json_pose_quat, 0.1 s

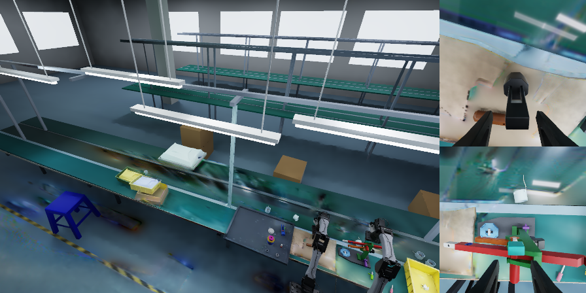R 420 -242 260, 37 -3 -93, -7 -100 1, 40. L 480 103 91, 12 1 -99, 18 -98 1, 54. Camera -861 589 1754, 80 25 -54, 30 -95 0
{"right": {"position": [0.420, -0.242, 0.260], "rotation": [0.010, 0.982, -0.034, 0.187], "gripper": 0.040}, "left": {"position": [0.480, 0.103, 0.091], "rotation": [0.000, 0.994, 0.091, 0.058], "gripper": 0.054}}

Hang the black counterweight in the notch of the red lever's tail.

{"right": {"rotation": [0.010, 0.982, -0.034, 0.188], "gripper": 0.041}, "left": {"position": [0.491, 0.102, 0.084], "rotation": [0.008, 0.993, 0.091, 0.079]}}
